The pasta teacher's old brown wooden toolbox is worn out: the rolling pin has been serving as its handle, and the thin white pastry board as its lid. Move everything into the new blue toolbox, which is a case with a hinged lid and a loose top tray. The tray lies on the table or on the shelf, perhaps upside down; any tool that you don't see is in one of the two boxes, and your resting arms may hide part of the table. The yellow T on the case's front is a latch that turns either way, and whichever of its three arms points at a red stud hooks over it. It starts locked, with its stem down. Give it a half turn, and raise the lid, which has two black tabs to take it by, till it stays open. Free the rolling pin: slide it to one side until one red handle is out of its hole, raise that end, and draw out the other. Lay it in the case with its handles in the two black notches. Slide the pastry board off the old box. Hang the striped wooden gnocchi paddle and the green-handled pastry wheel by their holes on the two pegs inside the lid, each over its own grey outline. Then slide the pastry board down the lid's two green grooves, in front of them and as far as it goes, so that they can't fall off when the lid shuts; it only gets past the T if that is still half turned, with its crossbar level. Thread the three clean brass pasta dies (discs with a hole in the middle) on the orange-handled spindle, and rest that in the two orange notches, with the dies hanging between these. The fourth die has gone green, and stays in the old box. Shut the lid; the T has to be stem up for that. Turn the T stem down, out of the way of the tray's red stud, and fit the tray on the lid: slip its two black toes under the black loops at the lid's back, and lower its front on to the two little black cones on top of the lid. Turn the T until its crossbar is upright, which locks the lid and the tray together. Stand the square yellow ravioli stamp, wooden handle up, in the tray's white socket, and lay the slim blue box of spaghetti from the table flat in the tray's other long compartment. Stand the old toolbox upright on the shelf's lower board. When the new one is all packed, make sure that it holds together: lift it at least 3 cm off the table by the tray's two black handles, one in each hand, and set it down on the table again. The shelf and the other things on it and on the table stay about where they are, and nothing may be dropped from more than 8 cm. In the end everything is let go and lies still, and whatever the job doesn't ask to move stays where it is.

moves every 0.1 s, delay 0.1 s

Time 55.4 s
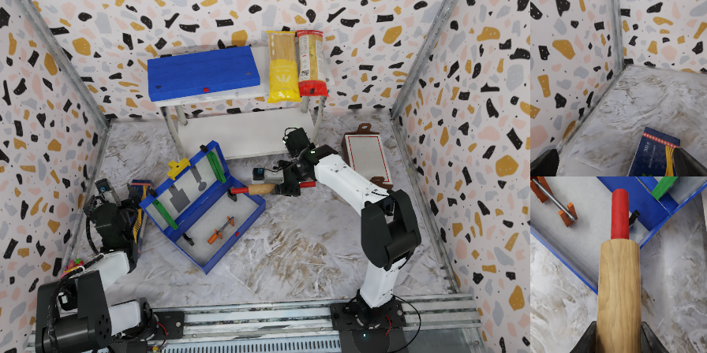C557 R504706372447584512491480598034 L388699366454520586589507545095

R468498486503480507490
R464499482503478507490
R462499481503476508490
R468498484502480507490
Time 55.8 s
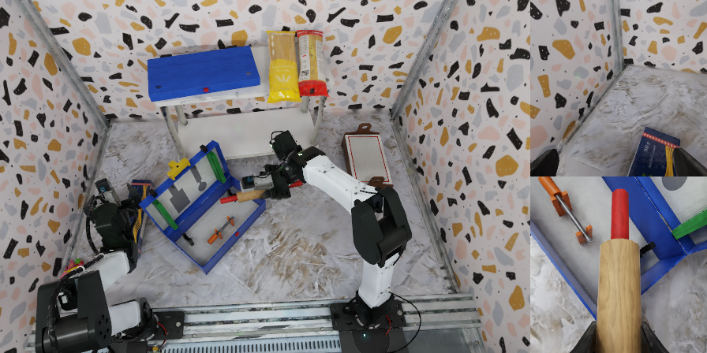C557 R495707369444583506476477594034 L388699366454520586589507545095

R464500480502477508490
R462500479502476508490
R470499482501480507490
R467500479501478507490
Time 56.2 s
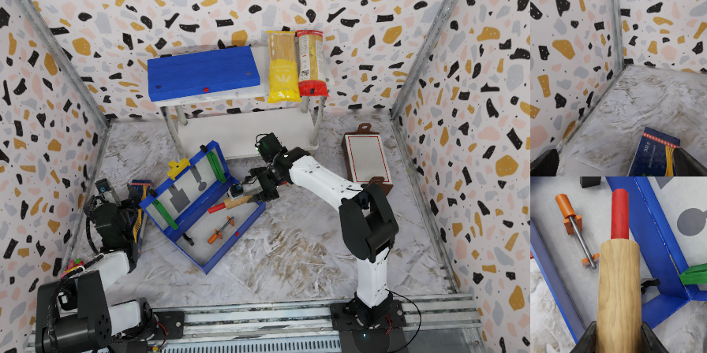C557 R485709366441580499460472587034 L388699366454520586589507545095

R465500477501476508490
R471499480500480507490
R468501476500478508490
R467501473500476508490
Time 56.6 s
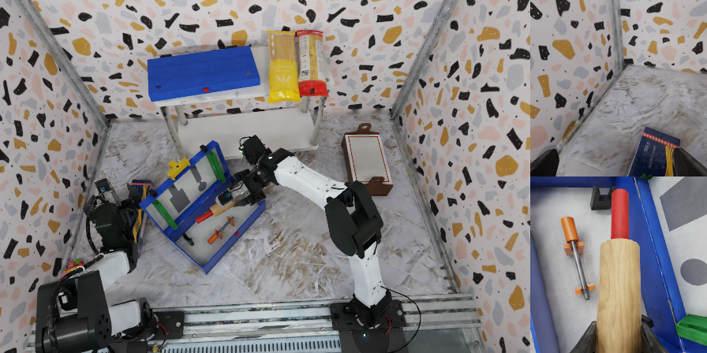C557 R475710363438578492446466577034 L388699366454520586589507545095

R473500478499480507490
R471501478499480507490
R473502479498481507490
R479501483498484506490
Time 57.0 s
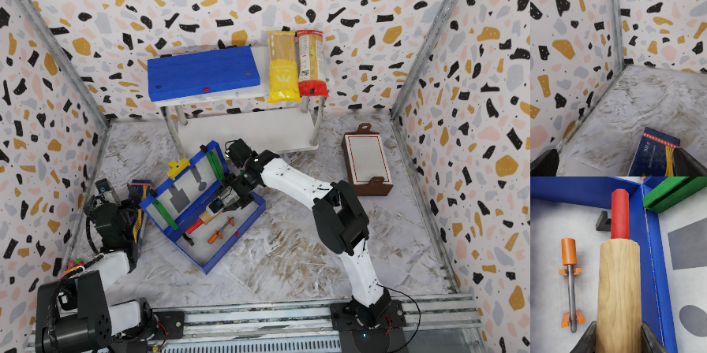C557 R465711359437576484436461566034 L388699366454520586589507545095

R483506485497488505490
R488510488496492504490
R491508491496494503490
R492510493496495503490
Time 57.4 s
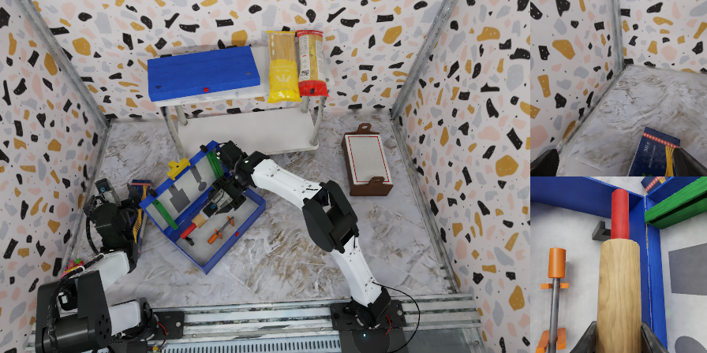C557 R460714358437575480432459560034 L388699366454520586589507545095

R492508494496495504490
R493507494496495504490
R494505494496495504490
R494504493496496504490
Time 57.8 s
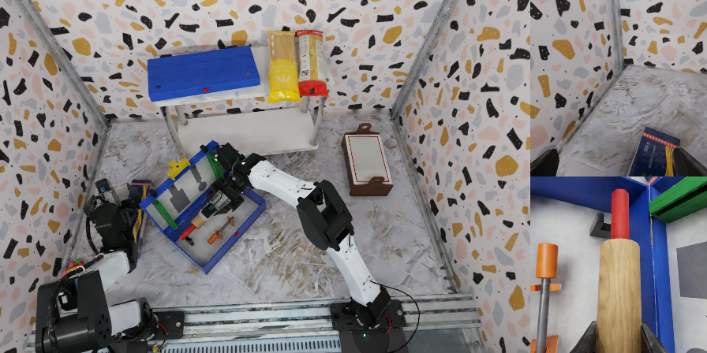C557 R458718359437575480431459560034 L388699366454520586589507545095

R495505492496496503490
R495508492495496503490
R495510492495496503490
R496511491495496502490
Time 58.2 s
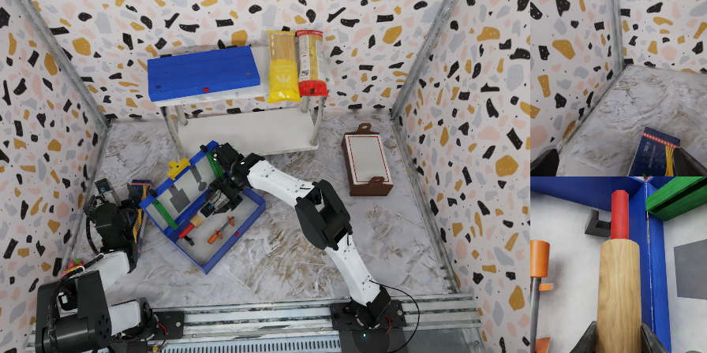C557 R457718360437575480431458559034 L388699366454520586589507545095

R497510489494495502490
R498510488494496502490
R499509488494496501490
R500509487494496501490
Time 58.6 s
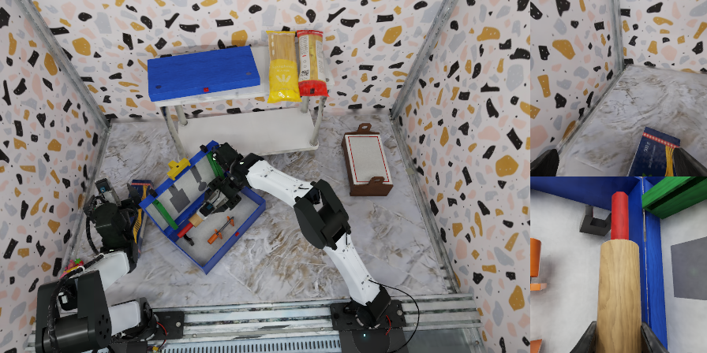C557 R456718361436574481432456559034 L388699366454520586589507545095

R500509486494496501490
R501509486494496501490
R501509486493496501490
R501509487494496501490
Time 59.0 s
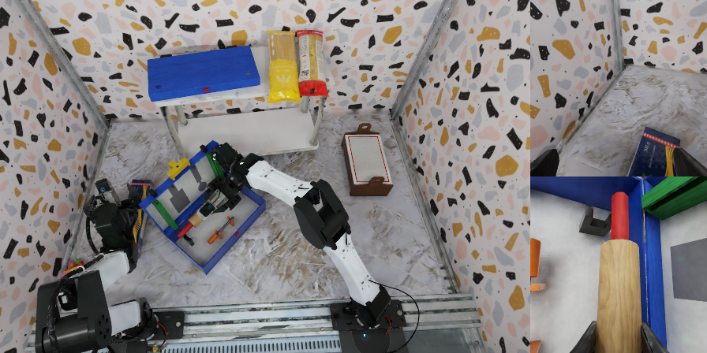C557 R456719361435574480432456558034 L388699366454520586589507545095

R501509488494497500490
R502504494497499499490
R501493501
R501489504
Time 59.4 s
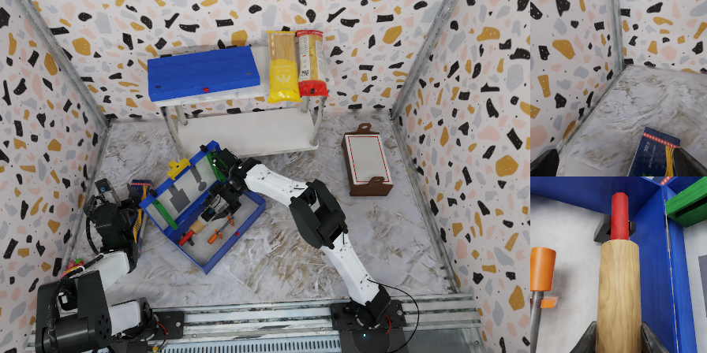C557 R456723357437572473429460559034 L388699366454520586589507545095

R500490503
R500490503
R500490503
R501490503
R501490503
R500491503
R500491503
R499494504
R499496505
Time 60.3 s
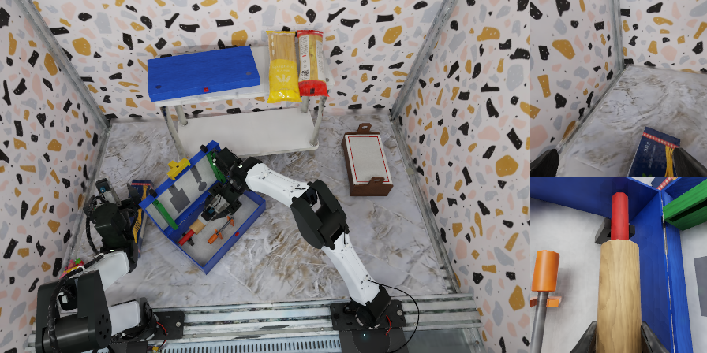C557 R457722357437573473429461559034 L388699366454520586589507545095

R498498504
R498499504
R499500503
R499500503
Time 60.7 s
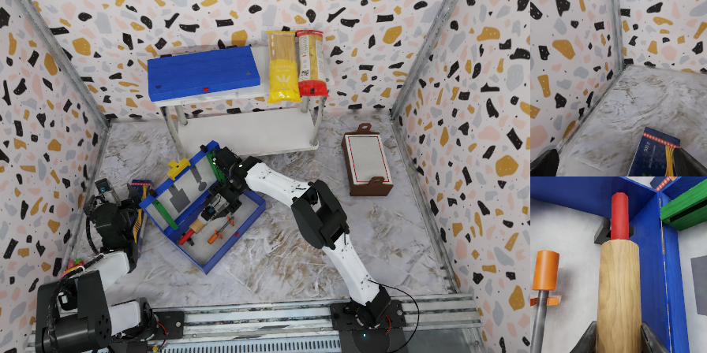C557 R456721357437573473429460559034 L388699366454520586589507545095

hold
hold
hold
hold
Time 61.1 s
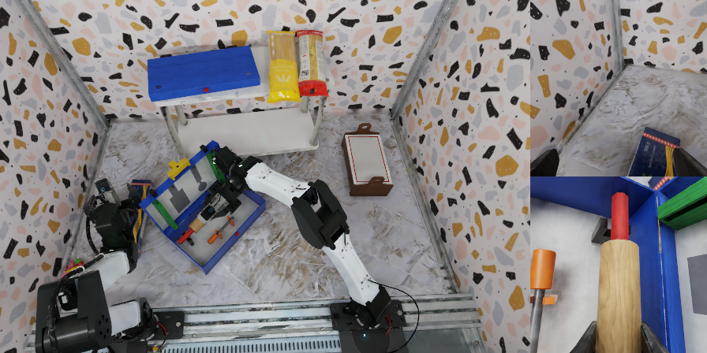C557 R456721357436573474430459558034 L388699366454520586589507545095

hold
R499504500
R498506501500500501490
R498509501
R499512500
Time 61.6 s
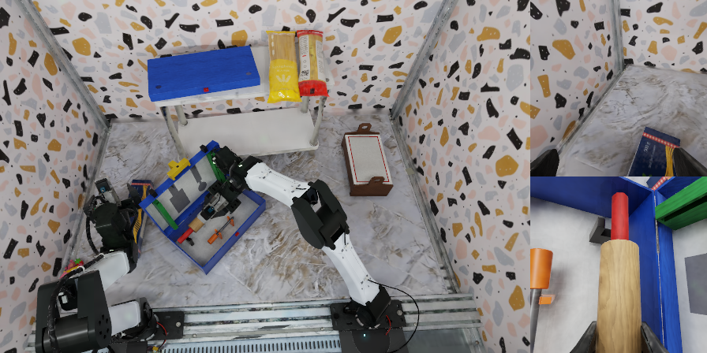C557 R455720358436572475430458558034 L388699366454520586589507545095

R501515498
R502518496497500498490
R503520495496500498490
R503521495496500498490
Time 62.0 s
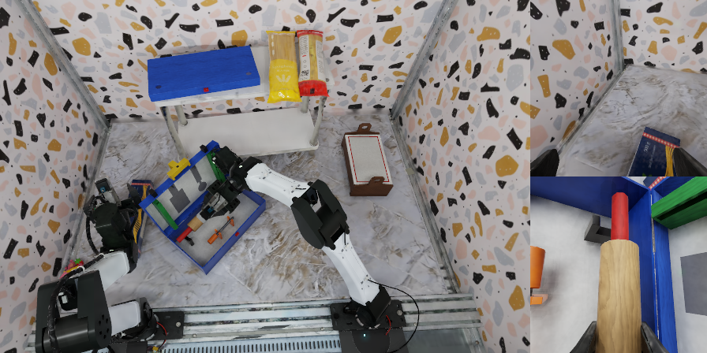C557 R455721359434572476431456557034 L388699366454520586589507545095

R503520495496500498490
R504520495497500497490
R504519496497500497490
R505520496497500497490
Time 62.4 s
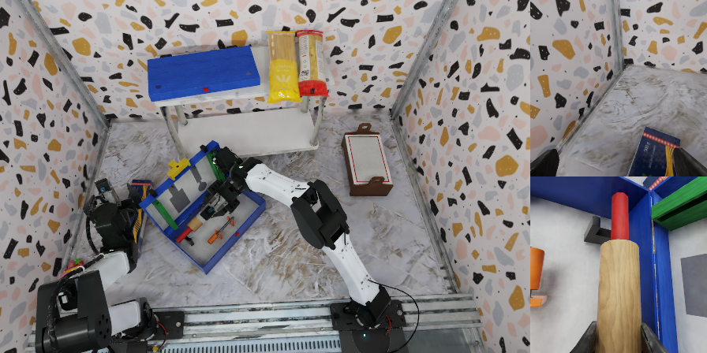C557 R454721358434571476431455557034 L388699366454520586589507545095

R505519496497500496490
R504519496497500496490
R505518496497500496490
R505518497497501496490
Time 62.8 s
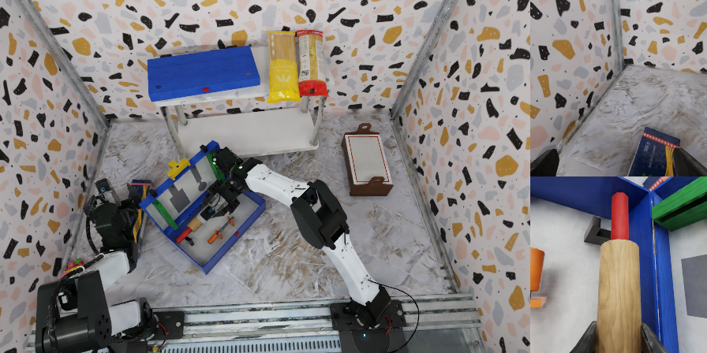C557 R454721358433570475431455557034 L388699366454520586589507545095

R505518497497501496490
R504516499498501496490
R504514500499501496490
R503513500499501496490
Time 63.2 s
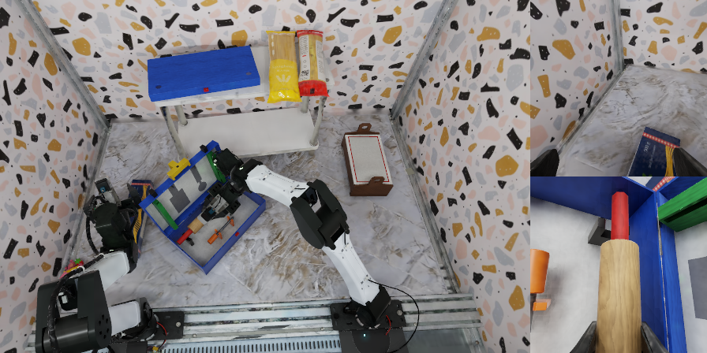C557 R455722357433570474431456558034 L388699366454520586589507545095

R503512500499501497490
R503512500499501497490
R505507499498500497490
R507503497496499496490
R506500498497499497490
R502492499
R501486499
R501486500
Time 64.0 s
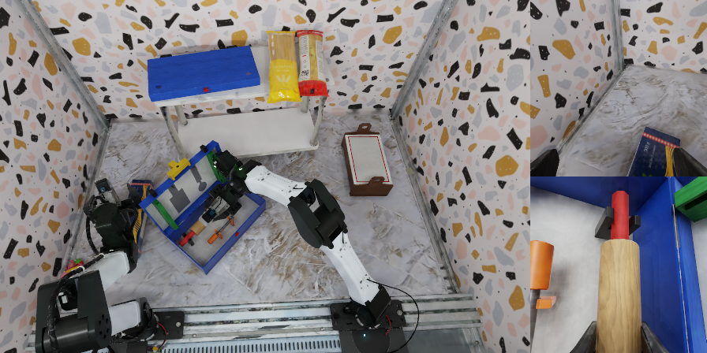C557 R456726357436572473430459558034 L388699366454520586589507545095

R501486499
R501486499
R500486500
R500487500
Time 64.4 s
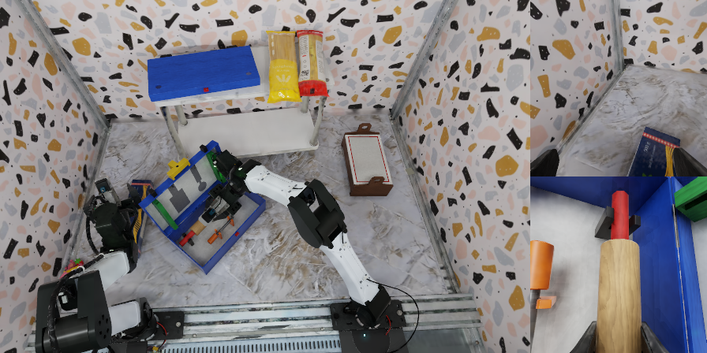C557 R456726357437572473429460558034 L388699366454520586589507545095

R500489500
R499492500
R498496499500500503490
R498498499500500503490
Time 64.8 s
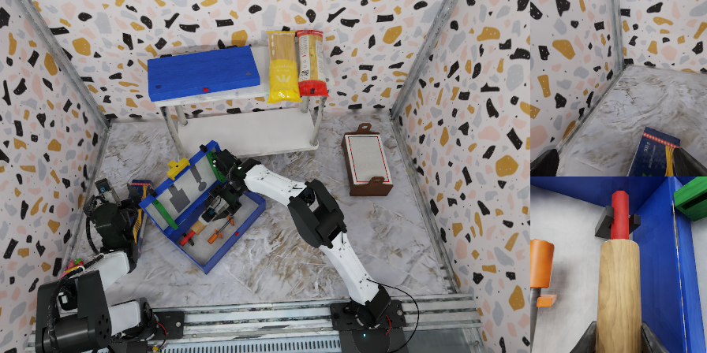C557 R456725358437573473429460558034 L388699366454520586589507545095

R498501499
R499504499
R499504499499500502490
R499503499
R499503499
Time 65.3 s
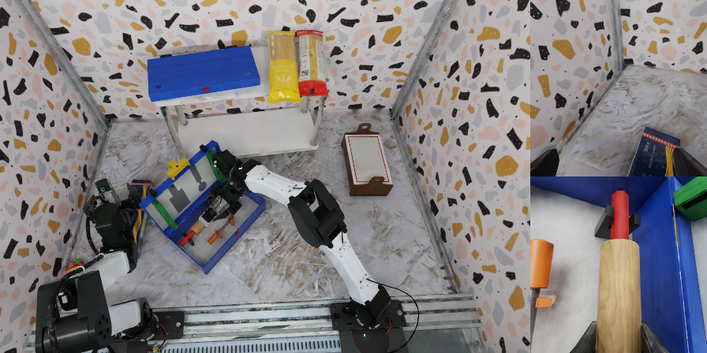C557 R456726358436572472429460558034 L388699366454520586589507545095

R499503499
R499503499
R499503499
R500503498
R500503498
R500503498
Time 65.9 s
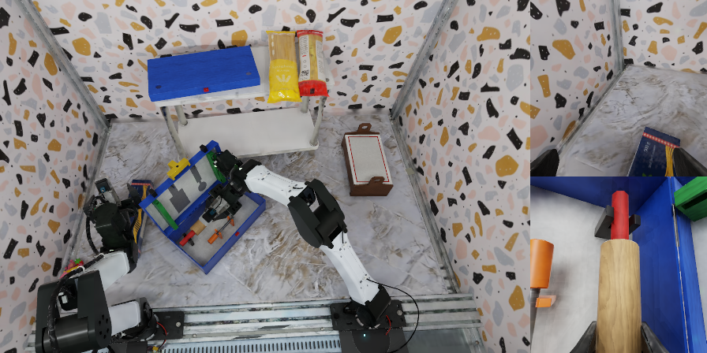C557 R456726358436572473429459558034 L388699366454520586589507545095

R500503498
R500503498
R505498498499499500514
R511493498499499500511
R517485502499499500510
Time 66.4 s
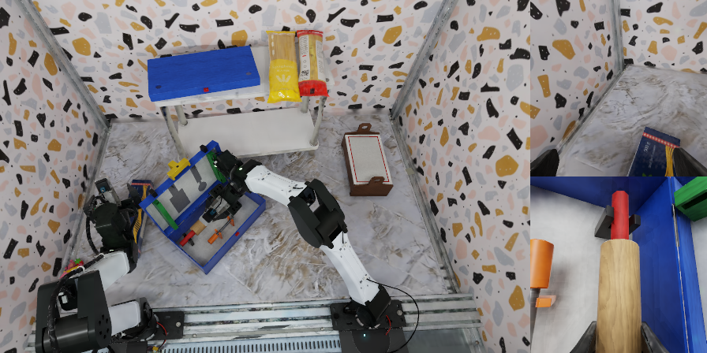C557 R456726357436572472429460558039 L388699366454520586589507545095

R521473507500500500500
R529463516499507500500
R537454523499514499500
R542451526499520499500
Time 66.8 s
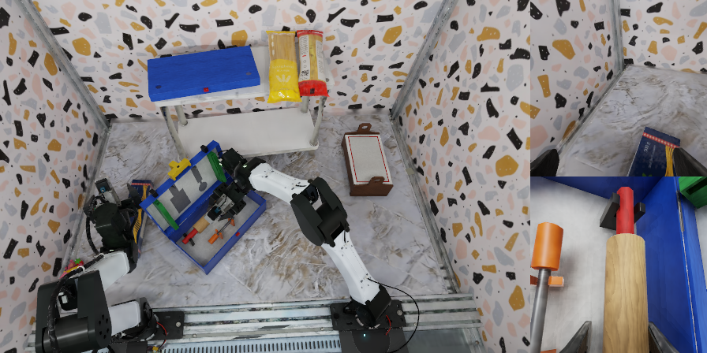C557 R461725360436572473430460560045 L388699366454520586589507545095

R542453525499523499500
R528460519500519500500
R524463518500519501500
R526463518501520502500
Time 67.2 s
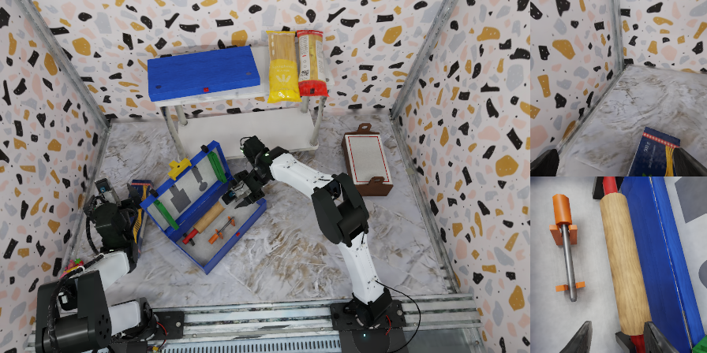C557 R475718368436575485444467576045 L388699366454520586589507545095

R522465515501517502500
R527462519502519503500
R529462521503520503500
R525467515502517503500
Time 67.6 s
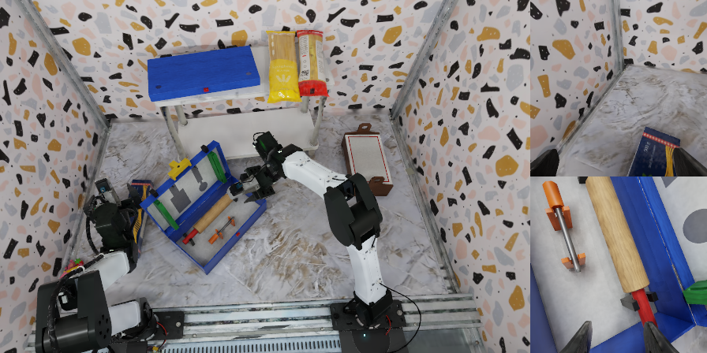C557 R485715372437577494458472586045 L388699366454520586589507545095

R528466517503518503500
R530466518503519503500
R526469514503517503500
R530468516503518503500
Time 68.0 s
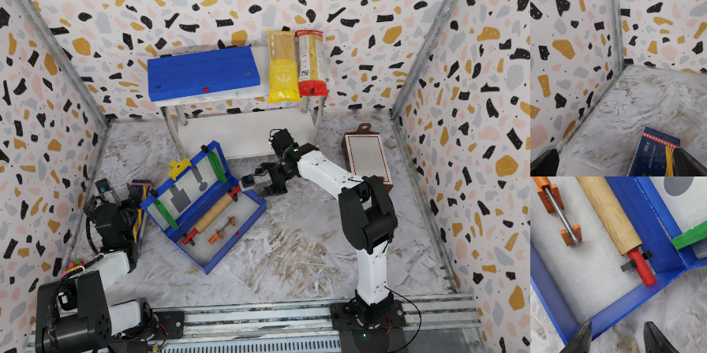C557 R496713376439579503474476593045 L388699366454520586589507545095

R532469516503519503500
R527471514503517503500
R531471515503518502500
R532471515503519502500
